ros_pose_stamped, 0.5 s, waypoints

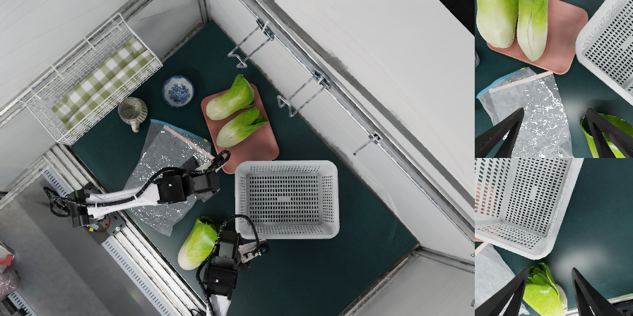R 308 -115 167, 37 -3 -93, -40 -91 -13, 66. L 374 131 166, 37 0 -93, -5 -100 -2, 93. Camera 420 9 1398, 6 8 -100, 74 -67 -1
right_pose: {position: {x: 0.3083, y: -0.1154, z: 0.1675}, orientation: {x: -0.959, y: 0.211, z: -0.186, w: 0.027}}
right_gripper: {position: 0.0657}
left_pose: {position: {x: 0.3738, y: 0.1310, z: 0.1661}, orientation: {x: -0.982, y: 0.029, z: -0.186, w: 0.006}}
left_gripper: {position: 0.0926}

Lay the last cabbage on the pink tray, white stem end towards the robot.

right_pose: {position: {x: 0.3704, y: -0.1623, z: 0.1814}, orientation: {x: -0.942, y: 0.293, z: -0.161, w: 0.036}}
right_gripper: {position: 0.0582}
left_pose: {position: {x: 0.3095, y: 0.0931, z: 0.1847}, orientation: {x: -0.979, y: -0.005, z: -0.202, w: 0.008}}
left_gripper: {position: 0.0929}
